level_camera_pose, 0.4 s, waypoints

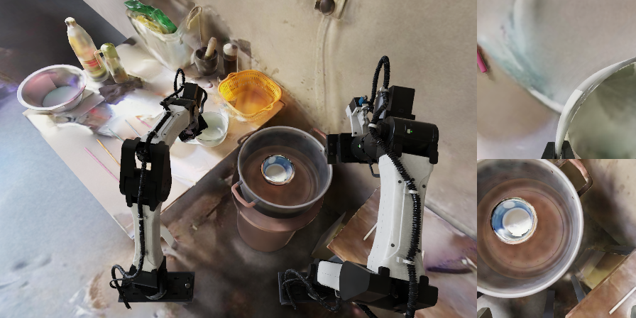R 279 564 367, -2 88 47, 100 1 4, 94. L -153 795 589, -7 93 36, 84 -14 52, 4. Camera 877, 2 86 52, 100 -2 0
R570641342498588547600501504094 L462699397493593536584486552004

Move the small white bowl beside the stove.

L465691399498589546585477548000
